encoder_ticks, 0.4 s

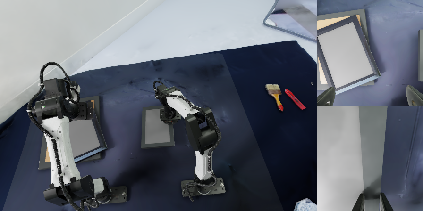R joints 22 108 83 -67 3 25, 320 -113 80, -1 -7 -100, -6 -100 7, 20. L joints 13 76 99 -84 5 11, 274 276 315, 49 2 -87, 0 -100 -2, 94. Camera -172 -28 982, 56 -3 -83, -8 -100 -2
2293,3277,2994,1284,2084,2333,20,2193,2913,3173,1097,2105,2178,94

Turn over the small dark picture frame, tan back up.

2312,3243,3036,1187,2229,2154,6,2193,2913,3173,1097,2105,2178,94
